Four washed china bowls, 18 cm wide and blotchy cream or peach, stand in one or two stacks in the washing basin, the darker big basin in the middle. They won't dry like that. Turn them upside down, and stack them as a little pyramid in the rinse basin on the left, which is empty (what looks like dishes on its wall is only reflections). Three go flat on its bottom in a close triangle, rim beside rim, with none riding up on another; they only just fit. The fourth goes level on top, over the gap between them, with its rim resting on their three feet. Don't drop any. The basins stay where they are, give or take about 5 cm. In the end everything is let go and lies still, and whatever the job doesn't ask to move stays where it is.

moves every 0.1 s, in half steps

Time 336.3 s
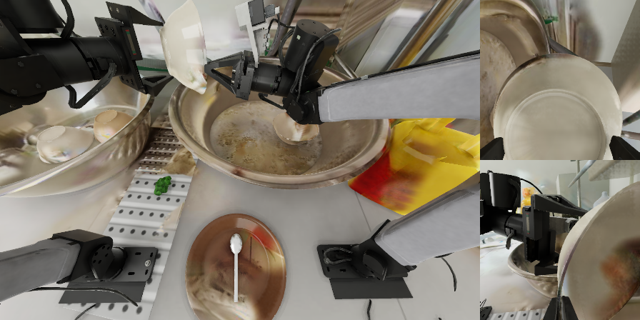C553 R481535336402486511509512599004 L458529347560516578509401513092

L500502508
L502502507
L501500504
hold
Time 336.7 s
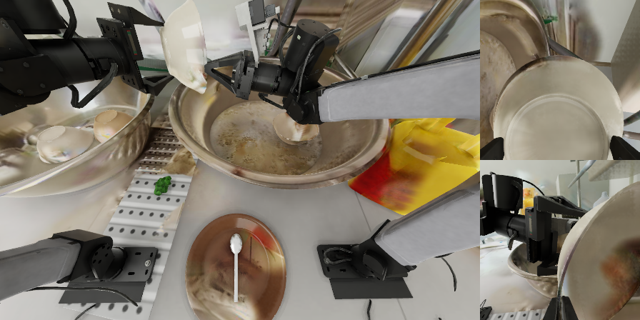C553 R482535336402486511509512599004 L458530348561515578509401513092

hold
hold
L501500501500500500460
L500500500500500500460
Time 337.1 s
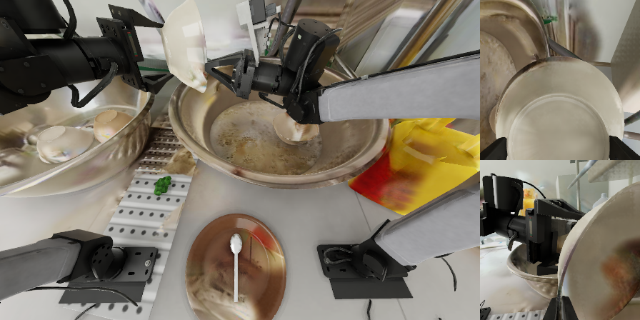C553 R482535336402485511510511599004 L457530348561515578509401512086

R499504499 L501500499500500500460
R497504497 L501500499500500500460
R497504497 L501500499500500500460
R499504499
R499502499
R499502499
R499502499
R499502499
R499504499
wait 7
R499502499499500499531
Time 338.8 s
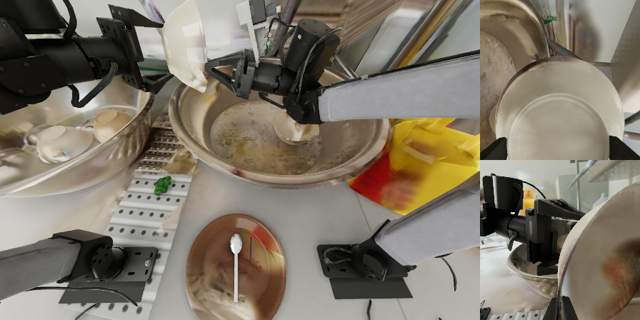C553 R482535336402485511509511599008 L457530348561515578509401513086

R499502499499500499531
R499504499499500499522
R501510501
R501510501 L499494501
R501510501 L499496501
R511512500 L489496506501496504490
R523514500 L479496510503494508490
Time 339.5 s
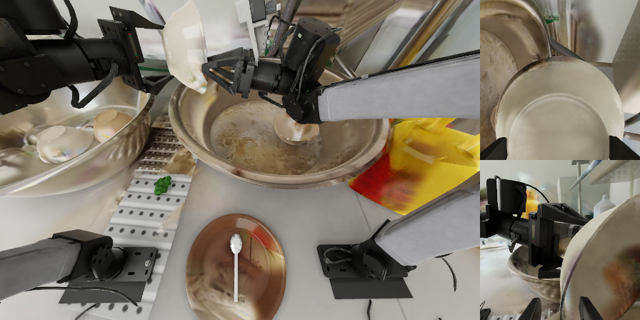C553 R481534335402484510509510599034 L457530348561517578509401514086

R540518508497506494500 L449498521500486523490
R554524511497512492500 L423496531501480537490
R564526532501526487500 L394494534498474551490
R561532543501536479500 L377496531497472561490
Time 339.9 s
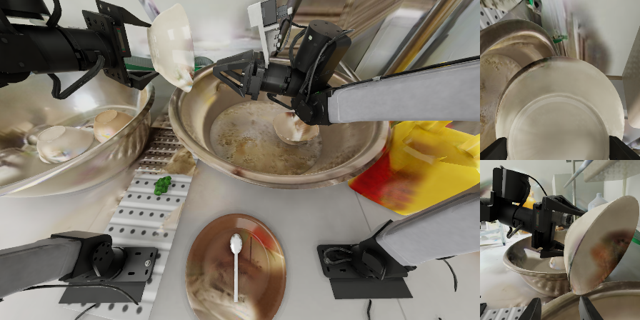C553 R488535337402487515514508599034 L446529353549525583521404517086

R555550559501544467500 L367510519490474568490
R553568571498554459500 L362522508483478572490
R560586576498558451500 L358542494473482574490
R568590574499558443500 L357554486467484574490
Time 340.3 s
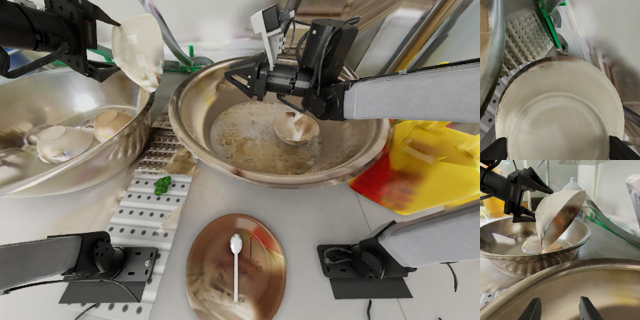C553 R494542345406502535535501594034 L425530356526543587546416528086

R580590564502556435500 L354574475459490574490
R588586555502552429500 L352586468454494573490
R600582538503546422500 L355598457449498570490
R609582525502542418500 L358604448446502564490
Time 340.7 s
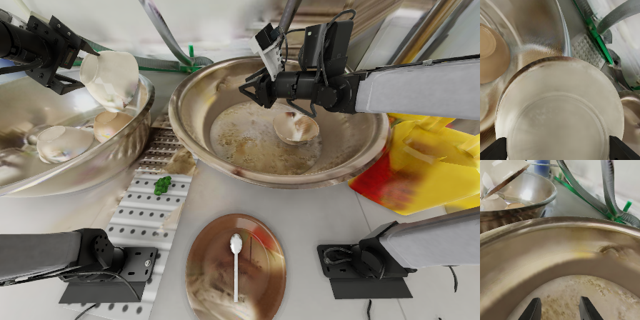C553 R504554353422528556554485583034 L402543353502565576566442547086

R623590505499534409500 L370608438444508557490
R633596492496528404500 L376612432443512553490
R647600472493520395500 L389616422441516546490
R655600455489514388500 L396628412438518540490
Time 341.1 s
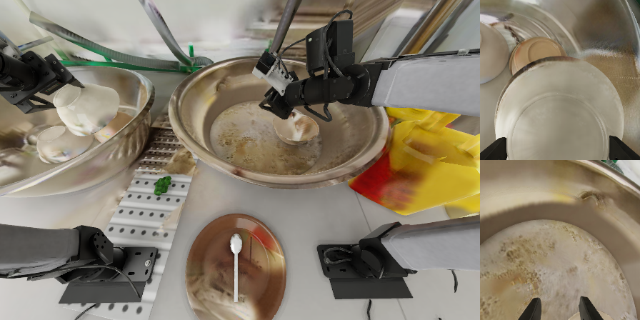C553 R518565353444554563553464577034 L384554347486577562577468556086

R662592437483506386500 L417632411437518531490
R669586424477500383500 L432624412441518523490
R657574424474494394500 L459596433454516516490
R645566426473492404500 L478574448466514509490
